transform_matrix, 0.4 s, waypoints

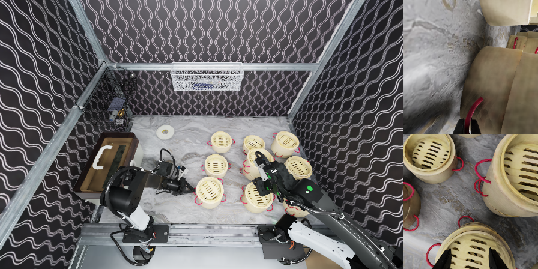R 184 -196 181, 53 22 -82, 36 -93 -2, 37. L 195 104 28, -5 -88 -48, -1 -48 88, 7. Camera -115 57 895, 62 0 -79, 0 -100 0
right matrix: 0.770 0.360 0.527 0.184 0.286 -0.933 0.219 -0.196 0.570 -0.018 -0.821 0.181; gripper: 0.037
left matrix: 0.998 -0.015 -0.055 0.195 -0.055 -0.477 -0.877 0.104 -0.013 0.879 -0.477 0.028; gripper: 0.007

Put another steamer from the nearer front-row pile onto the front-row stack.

right matrix: 0.804 0.288 0.520 0.161 0.243 -0.958 0.155 -0.265 0.542 0.002 -0.840 0.164; gripper: 0.040
left gripper: 0.005
